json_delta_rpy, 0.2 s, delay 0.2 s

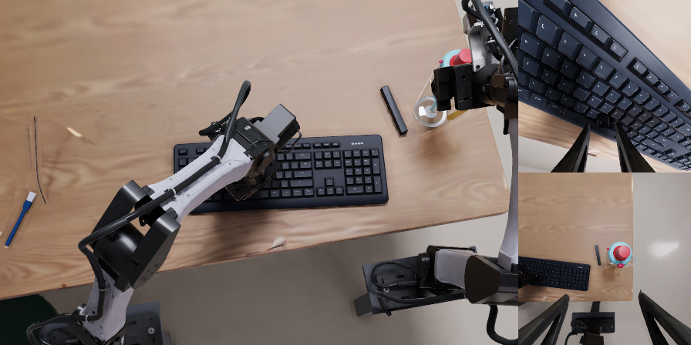R 275 -358 311, 47 -1 -88, 0 -100 1, 92. L 246 -2 41, 4 2 -100, 49 -87 0, 31. Camera -75 27 1185, 28 -4 -96, -17 -99 0

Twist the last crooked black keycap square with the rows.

{"left": {"position": {"x": 0.2, "y": 1.1, "z": -5.0}, "rotation": {"roll": 0.1, "pitch": -0.1, "yaw": 0.7}, "grip": 0.35}}
